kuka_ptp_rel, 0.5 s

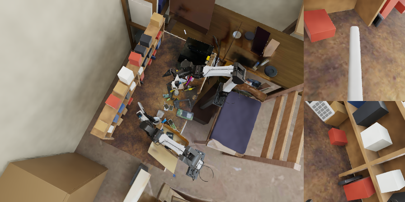R joints 10 95 66 5 -28 -62, 471 -148 231, 71 60 -36, 63 -32 71, 74. L joints -10 115 80 -4 30 0, 516 131 138, 58 -61 -55, -53 -79 31, 12. Camera 386 287 1325, 10 -22 -97, -91 -41 0

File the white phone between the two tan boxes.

R: PTP_REL {A1 -5.10, A2 -4.56, A3 -2.74, A4 -4.88, A5 5.54, A6 14.86}
L: PTP_REL {A1 -1.19, A2 -0.59, A3 -8.18, A4 10.17, A5 -20.85, A6 -3.28}
L: GRIP(0.0)
